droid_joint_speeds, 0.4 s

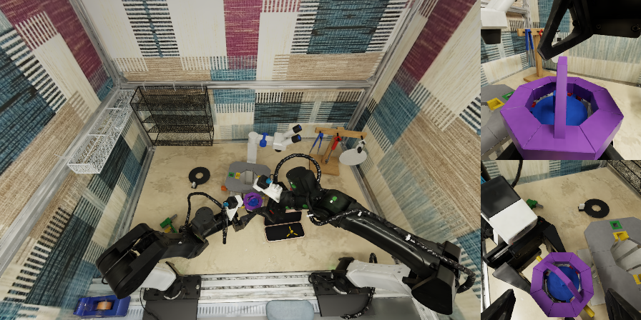R joints 45 68 59 -28 -18 -15, 219 -14 256, 31 75 -58, 93 -37 2, 82. L joints -41 81 15 66 23 1, 228 16 189, 43 -90 -1, -90 -43 0, 56. Camera -112 56 884, 63 -1 -77, -3 -100 -1

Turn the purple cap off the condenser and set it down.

[0.04, 0.09, -0.02, 0.11, 0.03, 0.02, 0.14, 0.00, 0.00, 0.00, 0.00, 0.00, 0.00, 0.47]
